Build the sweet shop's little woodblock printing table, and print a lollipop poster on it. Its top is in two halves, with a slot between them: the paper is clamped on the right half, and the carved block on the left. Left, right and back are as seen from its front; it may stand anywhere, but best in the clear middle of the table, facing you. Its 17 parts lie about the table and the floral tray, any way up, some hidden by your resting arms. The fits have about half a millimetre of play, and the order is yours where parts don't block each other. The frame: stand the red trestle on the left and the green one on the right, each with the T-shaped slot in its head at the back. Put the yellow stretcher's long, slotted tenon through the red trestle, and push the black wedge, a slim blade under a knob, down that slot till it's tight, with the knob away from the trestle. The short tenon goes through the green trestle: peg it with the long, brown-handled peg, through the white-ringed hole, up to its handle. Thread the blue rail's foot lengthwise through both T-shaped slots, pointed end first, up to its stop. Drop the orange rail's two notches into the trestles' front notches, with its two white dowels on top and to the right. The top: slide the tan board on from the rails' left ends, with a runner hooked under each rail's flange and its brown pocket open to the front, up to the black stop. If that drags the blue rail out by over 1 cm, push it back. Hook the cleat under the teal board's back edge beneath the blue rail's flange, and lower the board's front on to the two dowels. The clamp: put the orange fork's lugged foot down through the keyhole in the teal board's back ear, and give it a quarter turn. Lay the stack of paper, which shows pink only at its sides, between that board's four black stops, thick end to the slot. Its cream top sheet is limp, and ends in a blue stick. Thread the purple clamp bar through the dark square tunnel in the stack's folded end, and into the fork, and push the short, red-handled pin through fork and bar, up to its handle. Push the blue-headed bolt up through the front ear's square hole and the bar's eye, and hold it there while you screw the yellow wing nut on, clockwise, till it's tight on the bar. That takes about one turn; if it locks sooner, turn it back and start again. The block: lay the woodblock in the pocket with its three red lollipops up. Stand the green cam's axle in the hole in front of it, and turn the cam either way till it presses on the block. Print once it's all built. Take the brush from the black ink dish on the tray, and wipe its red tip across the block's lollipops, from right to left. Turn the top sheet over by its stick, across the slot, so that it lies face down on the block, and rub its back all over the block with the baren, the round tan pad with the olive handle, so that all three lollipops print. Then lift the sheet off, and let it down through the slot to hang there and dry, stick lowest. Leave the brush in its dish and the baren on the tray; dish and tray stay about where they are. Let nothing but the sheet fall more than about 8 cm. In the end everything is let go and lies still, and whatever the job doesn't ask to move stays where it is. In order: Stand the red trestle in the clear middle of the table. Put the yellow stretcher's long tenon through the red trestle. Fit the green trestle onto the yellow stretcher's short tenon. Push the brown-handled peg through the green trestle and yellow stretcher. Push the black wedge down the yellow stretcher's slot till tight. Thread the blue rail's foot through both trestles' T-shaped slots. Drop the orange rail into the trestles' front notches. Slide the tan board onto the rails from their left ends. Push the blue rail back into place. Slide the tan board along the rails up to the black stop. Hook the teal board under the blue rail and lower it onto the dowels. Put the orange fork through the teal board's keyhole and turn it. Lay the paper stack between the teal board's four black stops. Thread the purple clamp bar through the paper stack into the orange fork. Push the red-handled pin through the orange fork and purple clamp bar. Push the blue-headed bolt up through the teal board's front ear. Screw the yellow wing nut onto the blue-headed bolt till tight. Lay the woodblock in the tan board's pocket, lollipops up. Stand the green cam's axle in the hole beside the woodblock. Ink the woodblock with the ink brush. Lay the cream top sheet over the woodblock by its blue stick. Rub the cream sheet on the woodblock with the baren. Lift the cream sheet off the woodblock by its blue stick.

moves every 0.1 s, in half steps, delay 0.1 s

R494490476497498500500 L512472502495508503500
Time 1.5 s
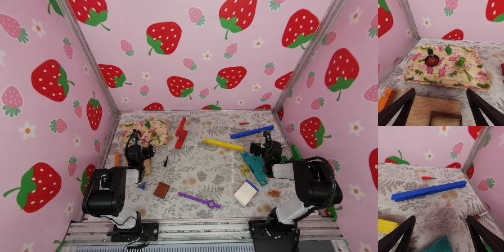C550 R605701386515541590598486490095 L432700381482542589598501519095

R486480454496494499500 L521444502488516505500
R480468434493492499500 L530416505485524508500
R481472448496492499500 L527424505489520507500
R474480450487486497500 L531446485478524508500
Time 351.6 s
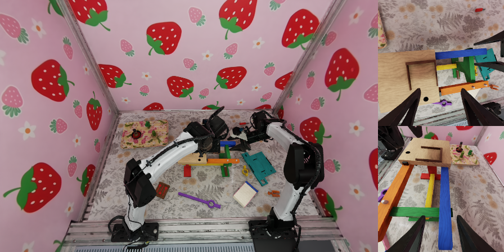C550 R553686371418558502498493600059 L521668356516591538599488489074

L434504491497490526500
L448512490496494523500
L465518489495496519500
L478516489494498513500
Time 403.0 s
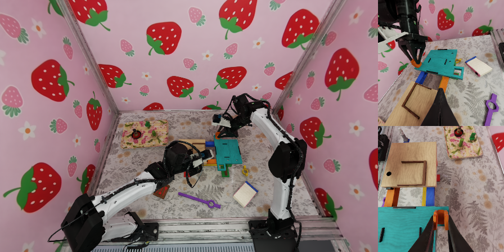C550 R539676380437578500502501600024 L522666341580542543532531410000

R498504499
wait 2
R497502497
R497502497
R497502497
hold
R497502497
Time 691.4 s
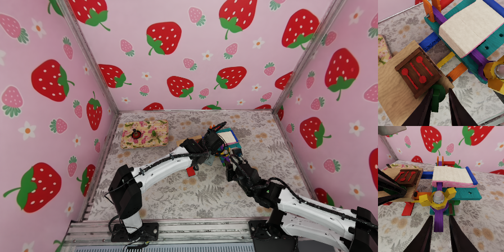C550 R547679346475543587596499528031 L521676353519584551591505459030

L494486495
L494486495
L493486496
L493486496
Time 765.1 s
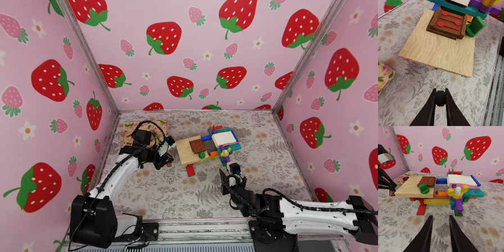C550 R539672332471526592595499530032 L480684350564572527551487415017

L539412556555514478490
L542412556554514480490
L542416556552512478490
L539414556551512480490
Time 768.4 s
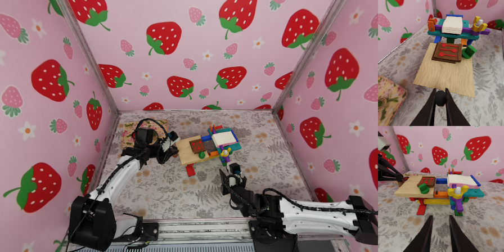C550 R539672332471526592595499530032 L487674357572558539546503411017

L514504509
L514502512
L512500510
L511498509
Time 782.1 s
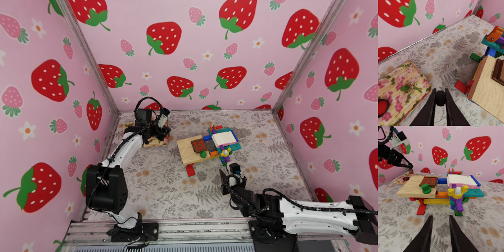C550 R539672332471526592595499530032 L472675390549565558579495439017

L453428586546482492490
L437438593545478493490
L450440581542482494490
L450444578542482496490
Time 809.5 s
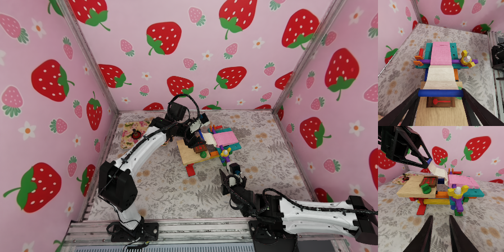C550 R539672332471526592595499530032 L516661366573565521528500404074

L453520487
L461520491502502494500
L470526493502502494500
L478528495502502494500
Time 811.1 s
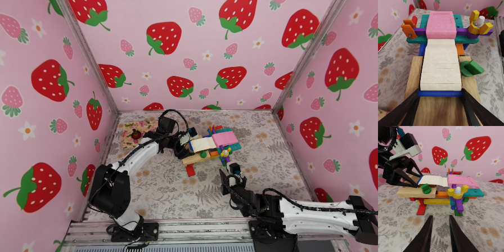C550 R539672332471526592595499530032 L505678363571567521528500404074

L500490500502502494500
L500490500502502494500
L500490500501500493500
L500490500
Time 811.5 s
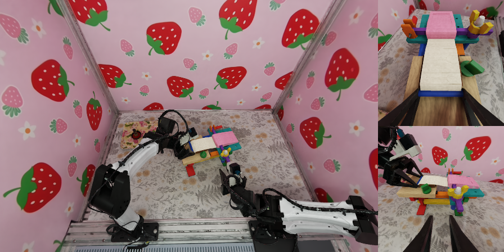C550 R539672332471526592595499530032 L505678363572566521528500404074

L500490500
L502492501
L502494501
L502496501
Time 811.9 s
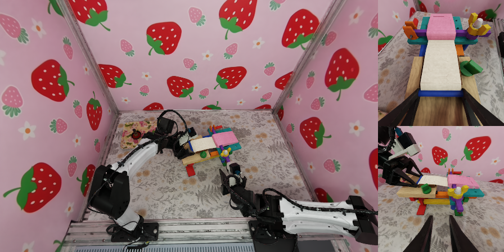C550 R539672332471526592595499530032 L505678363573565521528500404074

hold
hold
hold
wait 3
L500500500499500502516
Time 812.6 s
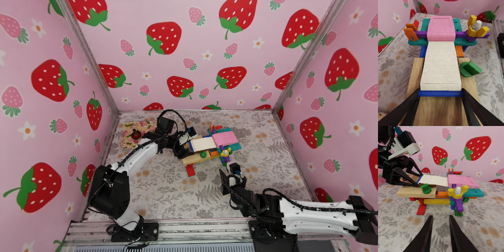C550 R539672332471526592595499530032 L505677363573564521528500404074

L500500500499500502516
L500500500499500502510
hold
hold
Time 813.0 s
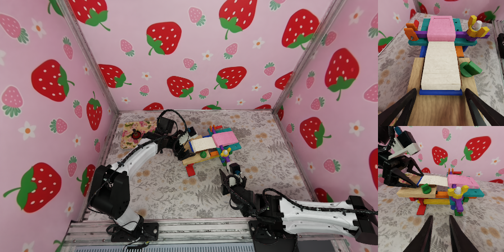C550 R539672332471526592595499530032 L505677363573564521528500404089

hold
hold
hold
hold
hold
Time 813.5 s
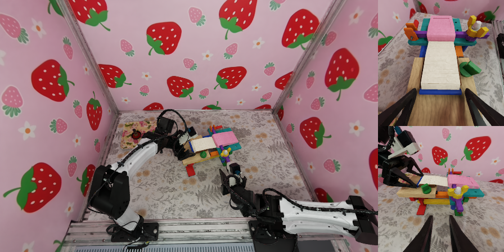C550 R539672332471526592595499530032 L505677363573565521528500404089

hold
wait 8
L488486498
L477468493
L457450508502494501500
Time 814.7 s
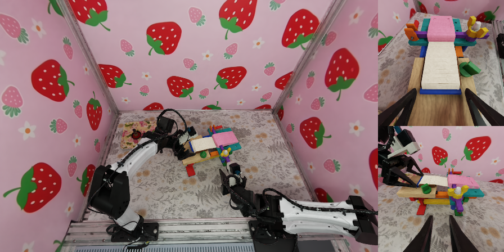C550 R539672332471526592595499530032 L504676363573565521528500404089

L439440519503490503500
L430446530502486504500
L426460535500484506500
L428478536498482509500
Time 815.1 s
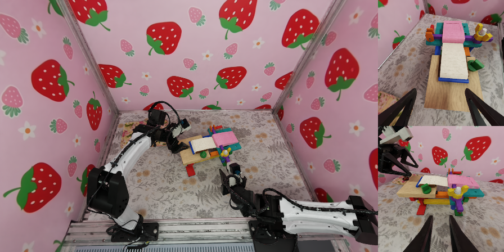C550 R539672332471526592595499530032 L494666370570565529536503407089

L449496523495488509500
L450514528492488509500
L445526535489486509500
L430528549491482511500
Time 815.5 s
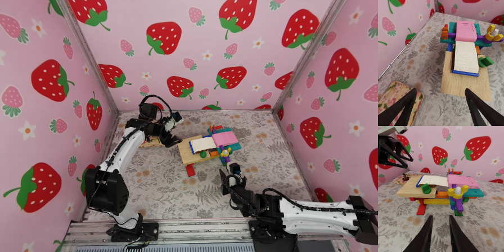C550 R539672332471526592595499530032 L485665376565568534544503410089

L446522536492486509500
L450526534492488509500
L449532536492488509500
L437540547491484511500
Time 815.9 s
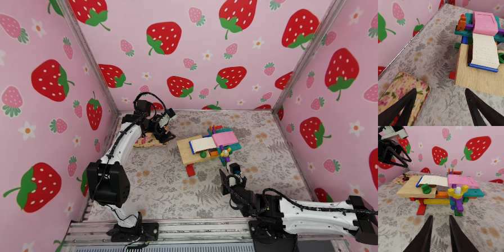C550 R539672332471526592595499530032 L477667383559571537551503414089

L448536534492488509500
L450540531492490509460
L450542531492490509460
L441548542491486511474
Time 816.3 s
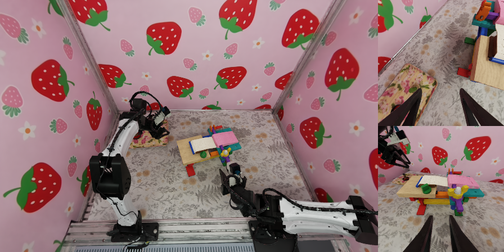C550 R539672332471526592595499530032 L469673390553575539557503418050

L453542531492490509494
L453548528491490508500
L451550527491490508500
L441558536489488509500
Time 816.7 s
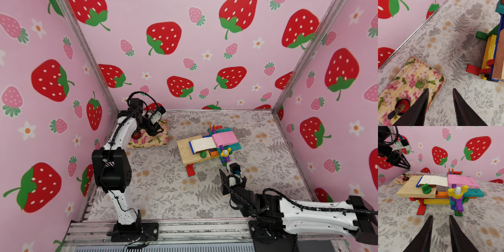C550 R539672332471526592595499530032 L461679395548579539562502421045

L453550528491490508500
L454554524491492508500
L454556524491492508500
L449560530492490509500
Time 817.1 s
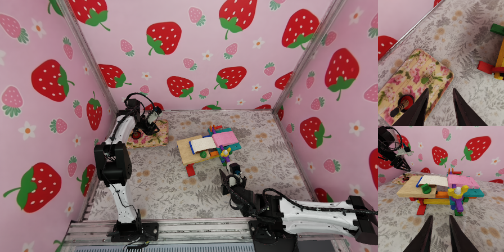C550 R539672332471526592595499530032 L454686400542582539566501425045

L454554524492492506500
L460550519493492505500
L466538519496494505500
L470534517496496505500
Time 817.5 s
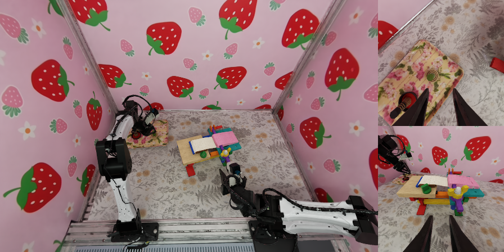C550 R539672332471526592595499530032 L447694404538585537569500428045

L473534517496496505500
L476532513497496503500
L479530509
L481526507497498503500
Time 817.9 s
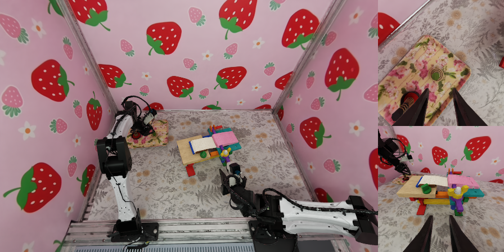C550 R539672332471526592595499530032 L444697406536586537571500429045

L482526509
L482526509497498503500
L482526509
L485522506
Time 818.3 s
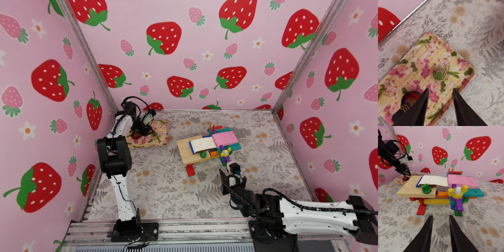C550 R539672332471526592595499530032 L443699407535586536571501430045

L489518504
L492514501
L493512502
L494514500
L494512500
L494512500
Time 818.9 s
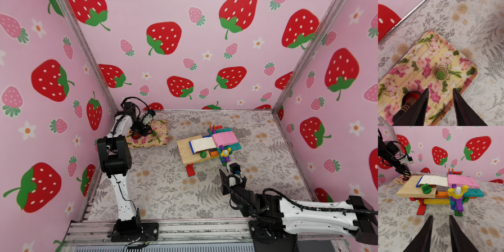C550 R539672332471526592595499530032 L442700407535586537571501430045

L496510499
L498506499
hold
hold
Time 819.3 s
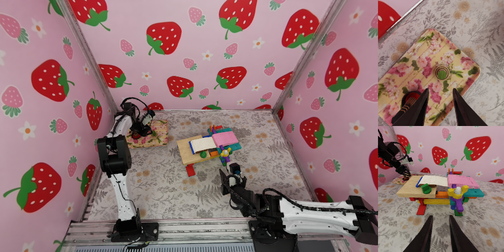C550 R539672332471526592595499530032 L441701408534587536572501430045

hold
L512520505498496499500
L521536512
L525546513497494500500
L525550511496494499500
L528540508496494499500
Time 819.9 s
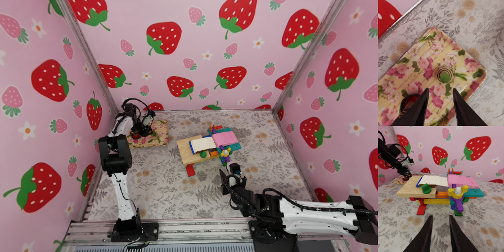C550 R539672332471526592595499530032 L442706410533587537573501432045

L524530509
L519524508
L517520504
L516522503
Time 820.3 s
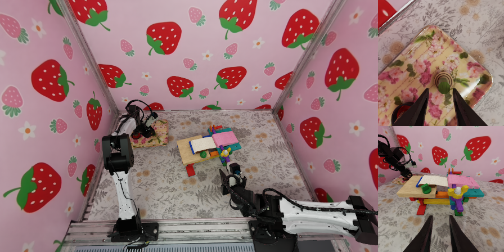C550 R539672332471526592595499530032 L443710411533587538574502433045

L519522503
L519524503
L520524501
L516516500
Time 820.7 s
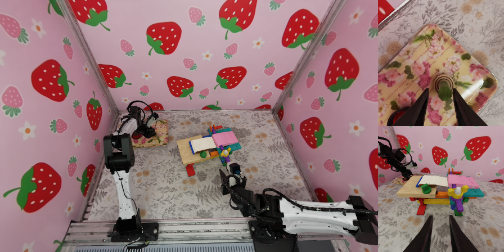C550 R539672332471526592595499530032 L444712412532587537574501433045

L514508499
L513506498
L513506498
L513506498
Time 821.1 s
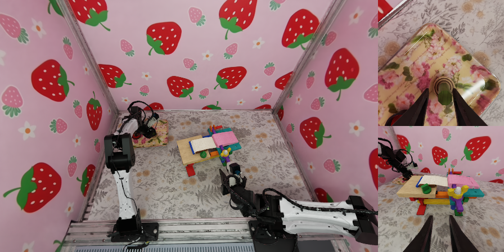C550 R539672332471526592595499530032 L444713413532587538574502433045

L512506495
L511506496
L507506495
L503504497
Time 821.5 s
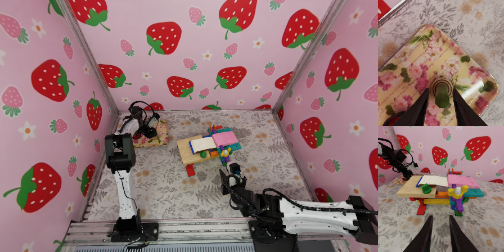C550 R539672332471526592595499530032 L446713412533587537574501433045

L500504497
hold
hold
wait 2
L500500500500500500460
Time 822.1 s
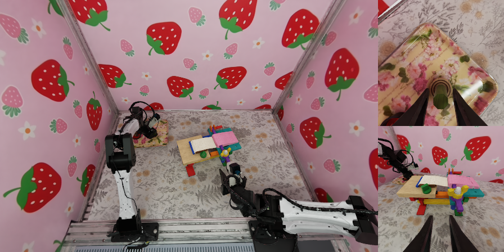C550 R539672332471526592595499530032 L446713412533587537574500433045

L500500500500500500460
L500500500500500500478
L500500500500500500481
L500500500500500500481
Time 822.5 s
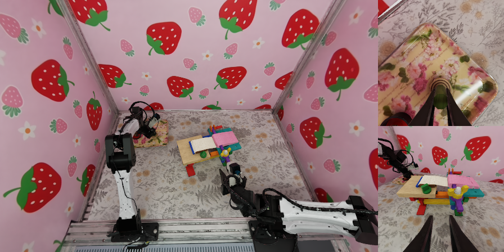C550 R539672332471526592595499530032 L446713412533587537574500433019

L500500500500500500481
L500484500
L498468499
L500454500
L500440500
L499442504
L500452503
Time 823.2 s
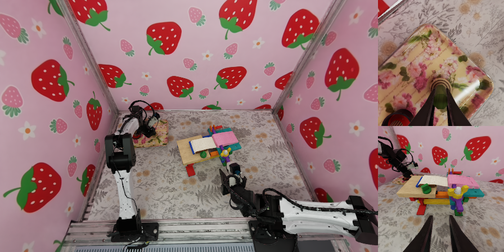C550 R539672332471526592595499530032 L446711412533588536575499433019

L500462500
L499464502
L499462504507500501490
L499462507507500501490
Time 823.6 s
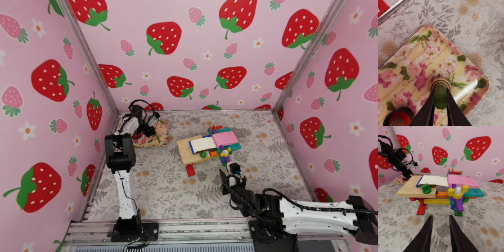C550 R539672332471526592595499530032 L446711411533588534575498433019

L499462507507500501490
L499464507508500499490
L499470504507500501490
L500478503
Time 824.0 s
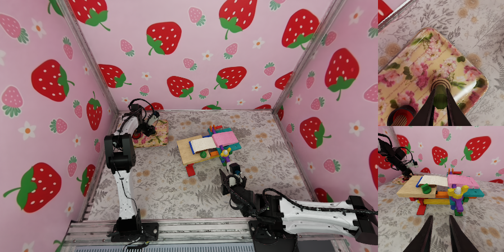C550 R539672332471526592595499530032 L446707412533587536575500433019

L500492500
hold
L500506500
L500506500
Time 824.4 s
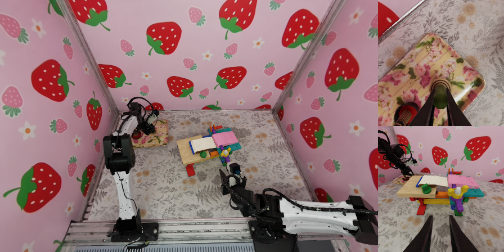C550 R539672332471526592595499530032 L446705412532587538575501433019

L500506500
L500506500
L500506500
L500506500
L500506500
L500506500
L500506500
L532474493
L564442486
L592412475
L603382471
L596368466505498497490
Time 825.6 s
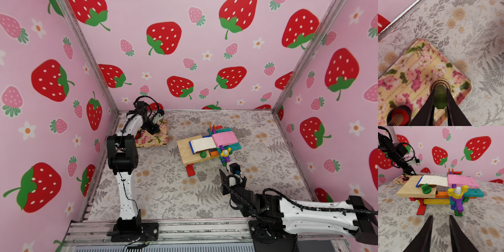C550 R539672332471526592595499530032 L459699409533588535573500431019

L586374460503494497490
L579392449500492497490
L580406442496492499490
L582412433496494499490
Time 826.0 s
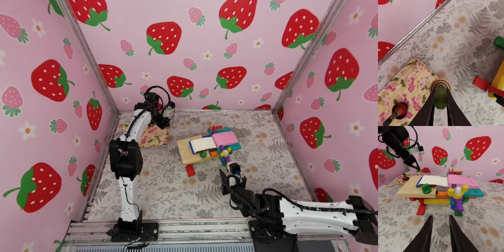C550 R539672332471526592595499530032 L475681404534586537572501431019

L582410430497494500490
L569420430497494500490
L557430435498492499490
L546440439498492499490
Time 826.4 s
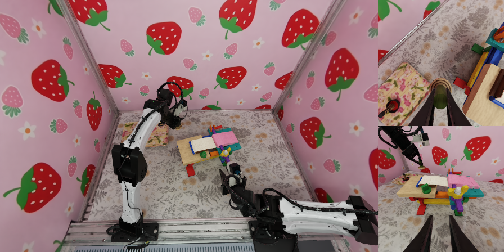C550 R539672332471526592595499530032 L490669394535586536571501430019

L524460460499492502490
L526464459500492500490
L531464453500492500490
L543458440
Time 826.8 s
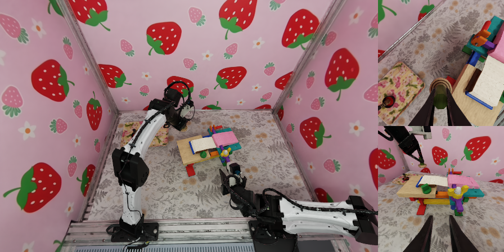C550 R539672332471526592595499530032 L496664387534587536573500431019

L533464452
L528476448
L528488445
L533492436
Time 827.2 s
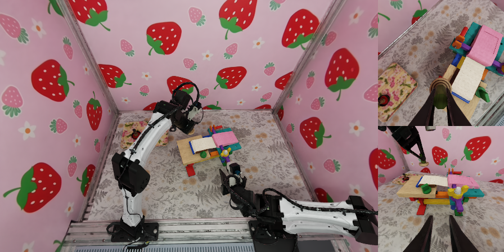C550 R539672332471526592595499530032 L503660378534587535572500431019

L530490452
L525498461504496498490
L516508472504494498490
L513516472504494498490
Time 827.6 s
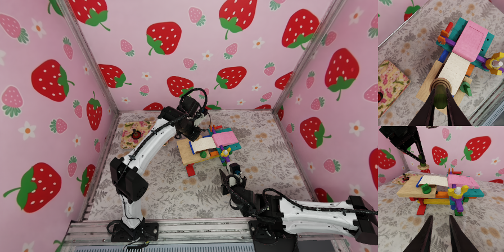C550 R539672332471526592595499530032 L509661368534588533572499430019

L515510479507494498490
L518502481508496496490
L512494495508496496490
L505498504507496495490
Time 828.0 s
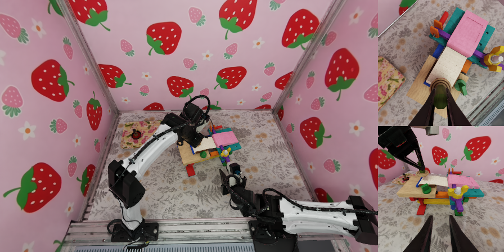C550 R539672332471526592595499530032 L511664364533588533572499430019

L501504508507496495490
L499510507505496497490
L498510509505496497490
L499508510507496498490
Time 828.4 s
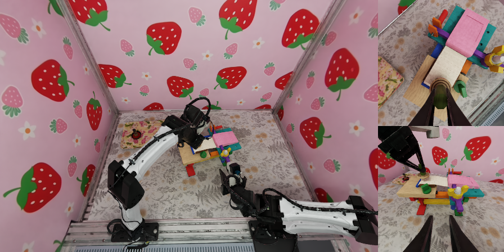C550 R539672332471526592595499530032 L511666364533588533572499431019

L498506509508498496490
L499500507508498496490
L499494507507498495490
L501488508507498495490
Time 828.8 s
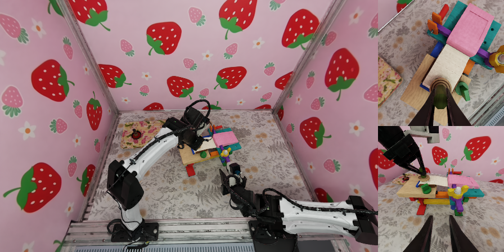C550 R539672332471526592595499530032 L511668364533588534572499431019

L499490507505498497490
L498490506505498497490
L498490506505498497490
L498492506
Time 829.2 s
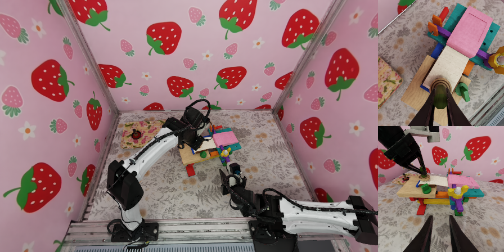C550 R539672332471526592595499530032 L512667364534587535572499431019

L497496503
hold
hold
hold
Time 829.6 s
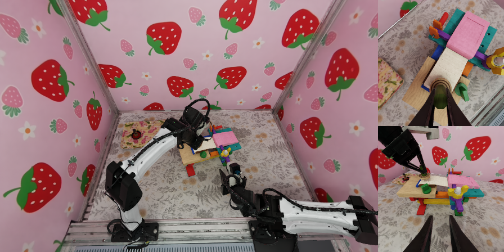C550 R539672332471526592595499530032 L512667364535587536572500431019

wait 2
L513500503
L526500506
L535500511
L544504513
L539524512
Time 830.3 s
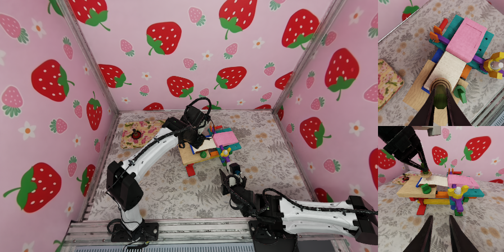C550 R539672332471526592595499530032 L515664366536585539573500432019

L533536510493502505490
L520540507493502505490
L513534506495502506490
L510530503496502505490
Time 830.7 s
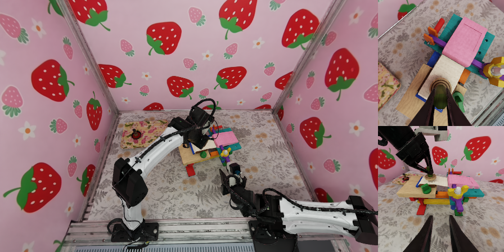C550 R539672332471526592595499530032 L518668366535586537573500431019

L507534501495502506490
L507540498492502506490
L505544497491502508490
L502540507492500506490
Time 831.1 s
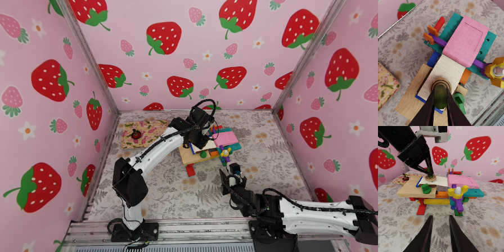C550 R539672332471526592595499530032 L517669366534587536573500431019

L500536516492500506490
L498534521492500506490
L499530523493502505490
L502530510493502505490
